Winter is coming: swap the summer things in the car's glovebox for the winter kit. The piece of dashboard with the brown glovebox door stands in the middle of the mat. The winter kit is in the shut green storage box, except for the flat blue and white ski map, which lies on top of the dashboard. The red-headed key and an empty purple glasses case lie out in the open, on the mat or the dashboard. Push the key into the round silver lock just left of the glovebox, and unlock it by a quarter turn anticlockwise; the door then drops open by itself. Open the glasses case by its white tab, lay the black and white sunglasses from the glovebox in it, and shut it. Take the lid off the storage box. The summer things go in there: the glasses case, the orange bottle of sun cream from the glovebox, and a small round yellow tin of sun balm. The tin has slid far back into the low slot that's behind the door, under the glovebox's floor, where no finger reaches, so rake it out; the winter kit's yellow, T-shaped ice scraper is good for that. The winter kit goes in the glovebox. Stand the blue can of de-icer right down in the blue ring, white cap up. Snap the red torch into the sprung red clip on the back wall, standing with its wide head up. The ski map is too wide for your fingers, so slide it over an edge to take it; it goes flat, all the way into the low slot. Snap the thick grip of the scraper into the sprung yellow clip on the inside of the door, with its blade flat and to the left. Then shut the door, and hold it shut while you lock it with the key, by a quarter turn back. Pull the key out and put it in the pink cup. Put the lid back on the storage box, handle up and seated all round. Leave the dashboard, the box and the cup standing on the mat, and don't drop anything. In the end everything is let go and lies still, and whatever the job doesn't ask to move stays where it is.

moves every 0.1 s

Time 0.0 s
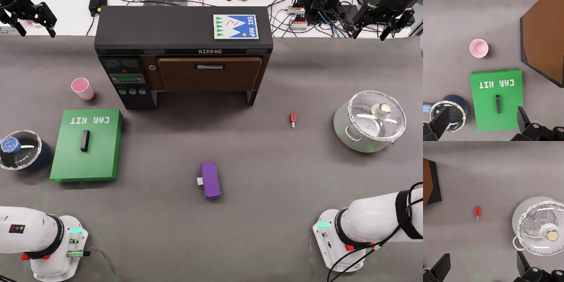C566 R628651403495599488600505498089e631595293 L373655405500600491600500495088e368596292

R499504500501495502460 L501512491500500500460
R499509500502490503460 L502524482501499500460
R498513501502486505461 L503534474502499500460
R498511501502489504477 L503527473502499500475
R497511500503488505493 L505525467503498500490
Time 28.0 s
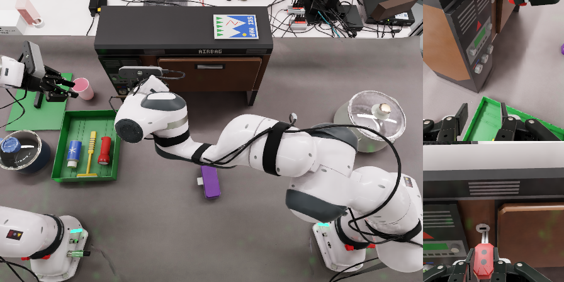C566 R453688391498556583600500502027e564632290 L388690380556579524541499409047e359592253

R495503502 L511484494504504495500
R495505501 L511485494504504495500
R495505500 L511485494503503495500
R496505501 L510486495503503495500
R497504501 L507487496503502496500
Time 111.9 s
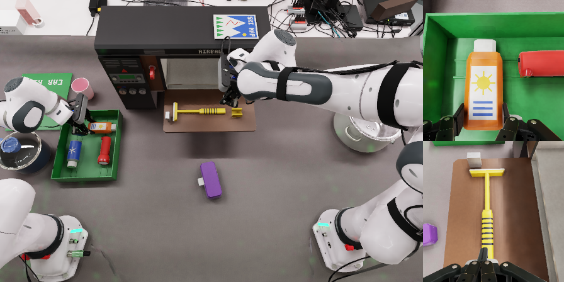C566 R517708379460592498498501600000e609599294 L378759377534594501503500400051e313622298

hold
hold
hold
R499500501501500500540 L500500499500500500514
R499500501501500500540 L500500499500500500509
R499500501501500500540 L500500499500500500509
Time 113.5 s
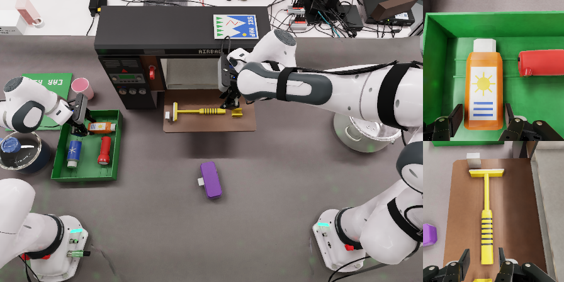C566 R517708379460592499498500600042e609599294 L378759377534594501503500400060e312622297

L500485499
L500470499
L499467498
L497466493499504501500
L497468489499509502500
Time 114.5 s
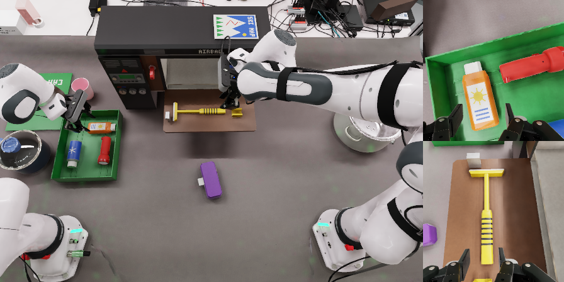C566 R517708379460592499498500600042e609599294 L382744373531595496475504403060e312617289

L506496489503527504500
L506496490503527504500
L507496490503527504500
L508495491503528504500
L509495491503528504500
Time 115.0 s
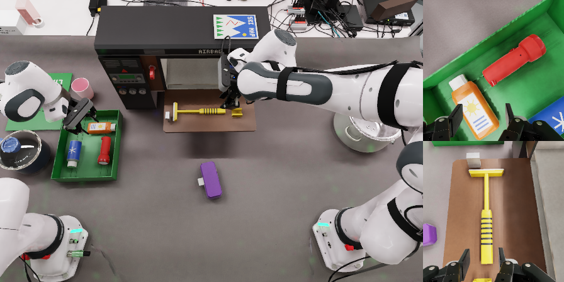C566 R517708379460592499498500600042e609599294 L384742369523597492445506417060e313616289

R500506500500500504500 L509495491503528504500
R501511501500500508500 L510495491503527503500
R501516500500500510500 L510496491502527503500
R502521499500501510500 L510496491502527503500
R501523498500501508500 L510495492502528503500
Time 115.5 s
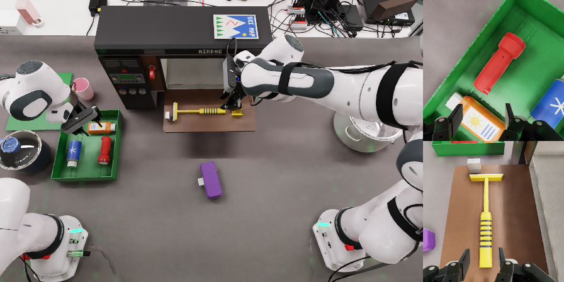C566 R517711380450586498498501600042e609599294 L387741365514598490420505440060e315615290

R499523498500501506500 L510495492503528503500
R498523498500501504500 L510494492503528503500
R498522499 L511494491503527502500
R498517499 L508495494501520501500
R498516499 L508496495501518501500
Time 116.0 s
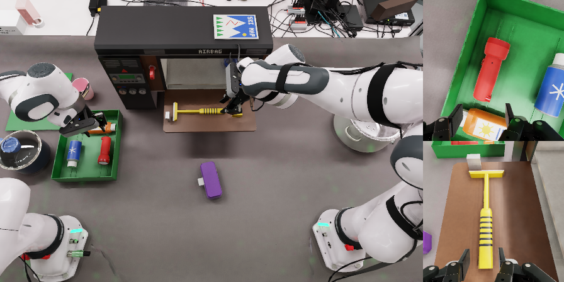C566 R517717379446584498498501600042e608600297 L391740362506599491406503466060e316614291

R498515499 L507496496501518501500
R499515500 L507496495501518501500
R499516500 L508495494501518501500
R499516500 L508495494501518501500
R498516500 L508495495501518501500
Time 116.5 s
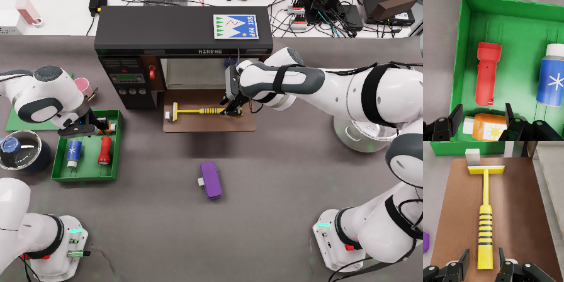C566 R517720379446584498498500600042e606601298 L392739360501600493401500486060e317614291

R498514500 L507495496501514500500
R498511500 L506496498500509500500
R498508501 L504497500499506499500
R498506501 L502497501499504499500
R498505501 L502497501499503499500
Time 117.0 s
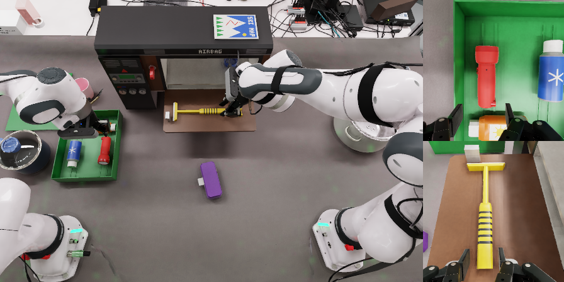C566 R517722379446584499498500600042e606602299 L393738359499600494400499494060e317614291

R498505500 L502497502499503499500
R498504500 L503497502
R499503501 L504497503
L504497503
L502498502
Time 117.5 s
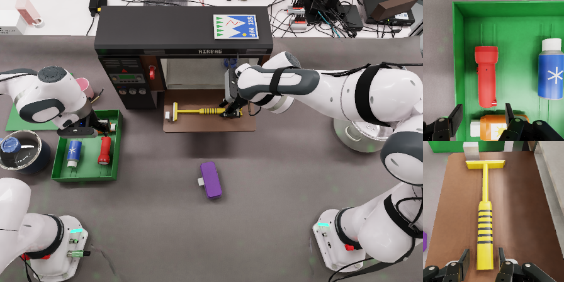C566 R517724379446584499499501600042e605602299 L394738359500600493400500497060e316615292

R499498501
R499498501
R499498500
L498502500
L498502500
L498502500
L498501500
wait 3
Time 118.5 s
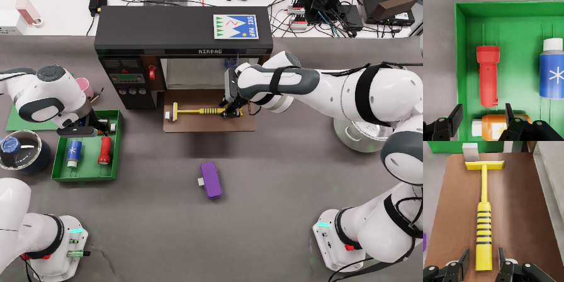C566 R516723379446584499499500600042e605602299 L394737359501600493400501497060e314617292

R500500499500500500461 L499501500500500500494
R500500499500500500461 L499501500500500500494
R500500499500500500463 L499501500500500500494
R500500499500500500479
R500500500500500500482
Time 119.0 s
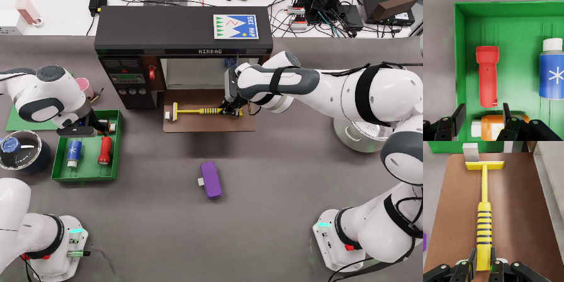C566 R516723379446584499499500600021e605602299 L394738359501600492400501497054e314617292

R500500500500500500482
R500500500500500500482
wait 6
R501487497
R503475495
R503463486499503498490
R503454477498507497490
R505462476497506496490
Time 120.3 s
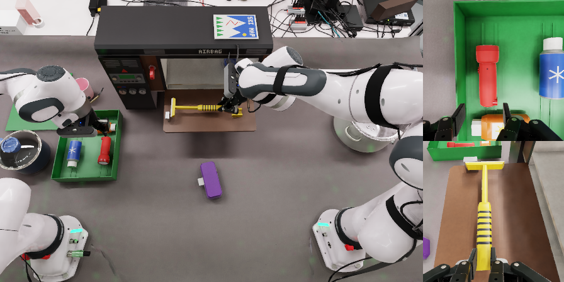C566 R514715378445584500502501600021e608600296 L394738359501600493400501497054e315616292

R506469466496512494490
R509476461495518492490
R508480461495523491490
R507481463496526492490
R506483468497527493490
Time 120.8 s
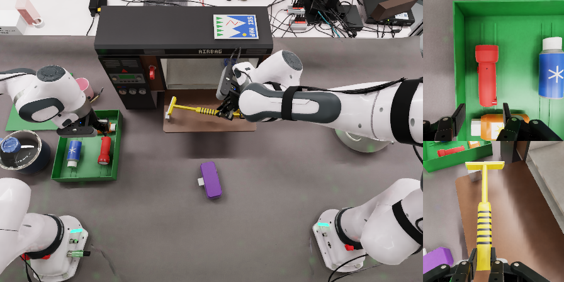C566 R513707368452588505523507597021e613596287 L394738359501600493400500497054e315616292

R506485473498527494490
R505487478499527495490
R504489481500528496490
R503492483500528496490
R503493484501528497490
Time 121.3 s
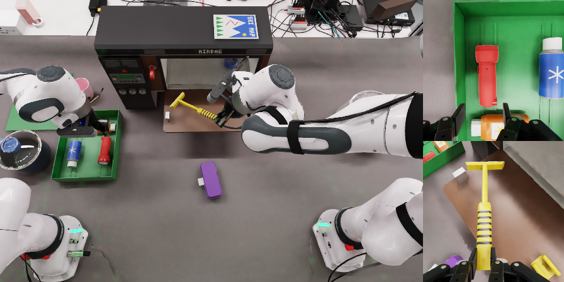C566 R512704359464592518558507581021e616594281 L394738359501600493400500497054e315616292

R502495486501528497490
R502496488502528498490
R502498490503528498490 L501507491501500500500
R503500491503528497490 L501514482
R502502492504528497490 L500520475502500501500
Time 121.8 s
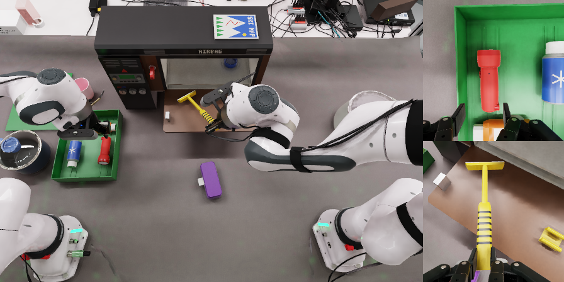C566 R510705354475593529583505555021e616594279 L395740356502600492400501498054e315616291

R499502494505528497490 L498524473504500501500
R495505496506528498490 L497525475504500502500
R491509497507528499490 L497526477504500502500
R487514496509527499490 L497525486504499502500
R484518494510526500490 L497523494504499502500
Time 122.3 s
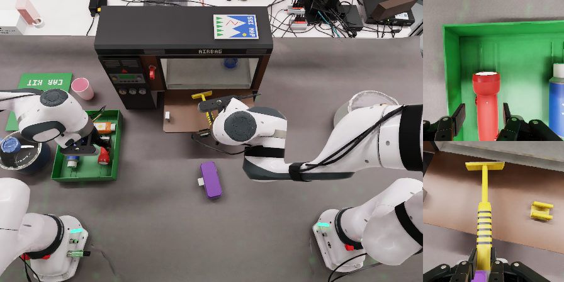C566 R509708349491591541597500522021e612595280 L394749346502600494400502499054e316615290

R482522494512524500490 L498521500503499502500
R481522497512521501490 L500519503502499502500
R483519500512517501490 L502515504502500502500
R486514509509511501490 L502512506503500502500
R490508515507506501490 L501509509503500502500
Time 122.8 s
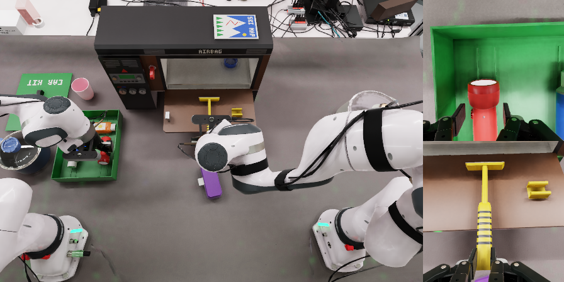C566 R505716346501587550600499500021e603598284 L394755344502600494400502499054e317615294

R493503519506503501490 L500508510503499502500
R495501520505502501490 L500507510503499503500
R496500519505502501490 L500507509503499503500
R496501518505501501490 L500507509503500503500e500506511
R496502517505501501490 L500507509503500502500e499506510
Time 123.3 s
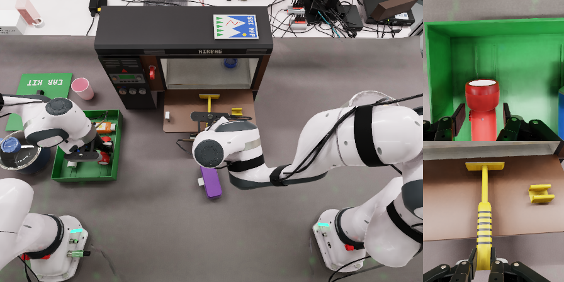C566 R504717349502586551600499498021e601599286 L394757345502600494400502498054e318616296

R496502515504501501490 L501505508503499502500
R496501512504501501490 L502504508503499501500
R496500511504500501490 L503503508503499501500
R496499510504500501490 L503502507
R496499509504500501490 L503502507
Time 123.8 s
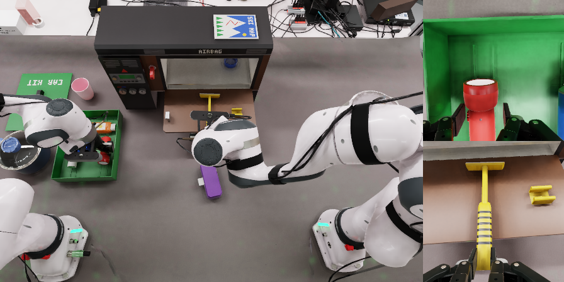C566 R504718351503586551600499497021e600600287 L394757345501600495400501498054e318616297

R496498509504500501490 L503502507
R497499508504500501490 L503502506
R498500505 L503501504
R499500502 L502501502
hold
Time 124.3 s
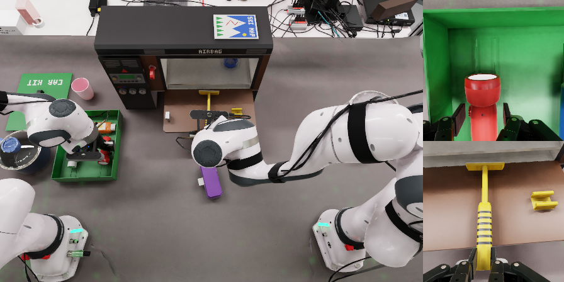C566 R504718353502584554600500497021e599600287 L394758347500600497400500498054e319616298

hold
hold
hold
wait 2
L501500499499500499463
L501500499499500499463
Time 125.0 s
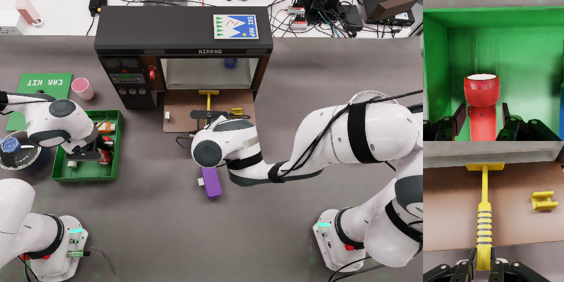C566 R504718353502584555600500497021e599600287 L394758347500600497400500498044e319616298

L501500499499500499465
L500500499499500500481
L500500499499500500481
L499500499500500500481
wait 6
R499503502 L500485501
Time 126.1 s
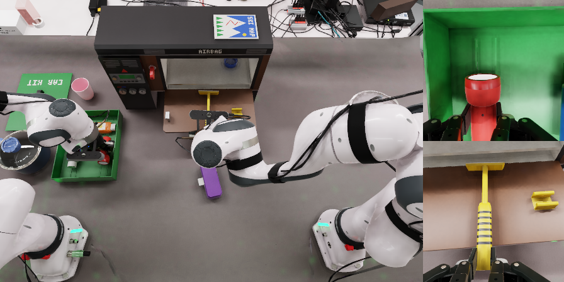C566 R503718353502584555600500497021e599600287 L394758347500600497400500498035e318617298

R498507504 L500470503
R497508504 L500464503
R496511506501500500490 L500458501
R494513508 L500456498
R493513508 L502462494497502499490
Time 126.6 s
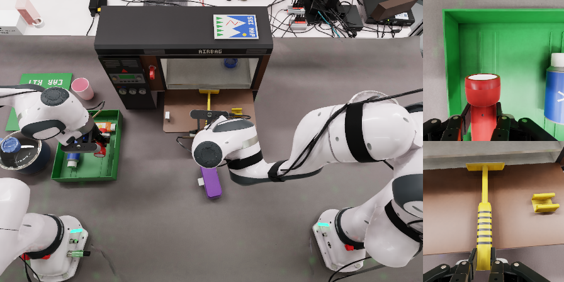C566 R504719355502583556600500497021e599601288 L394746351499600499400499496035e316615290

R493513514 L507462495499498497490
R492512520 L513463496500494494490
R492510528 L520471498502488491490
R492508534 L525479498504483490490
R492507540 L529486497504479488490
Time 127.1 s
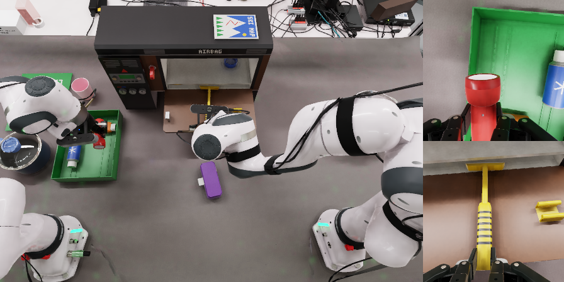C566 R504721362502582557600501495021e596603291 L398732355507600505402508483035e311616282

R492507544 L533490496505478487490
R493507546 L533490497505478488490
R493507546499498499490 L531490499505478489490
R493507545499498499490 L530489500505478490490
R492507545498497499490 L529489501505478491490
